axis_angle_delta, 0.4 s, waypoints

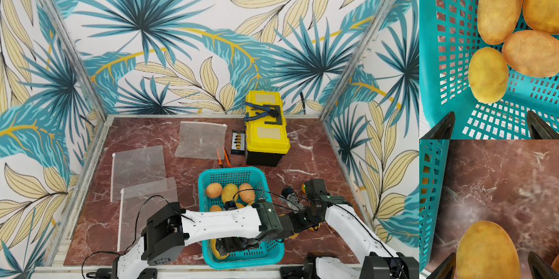R 168 -264 38, 12 27 -96, 40 -89 -21, 79. L 84 -33 106, 6 29 -96, 24 -93 -26, 81. Camera -120 49 895, 63 -2 -78, -2 -100 2

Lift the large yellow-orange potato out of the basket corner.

right position: 0.5 1.1 8.3; rotation: 0.16 -0.65 0.75 14.0; gripper: 8.0
left position: 0.3 0.6 -4.6; rotation: 0.82 0.13 0.56 2.8; gripper: 8.0
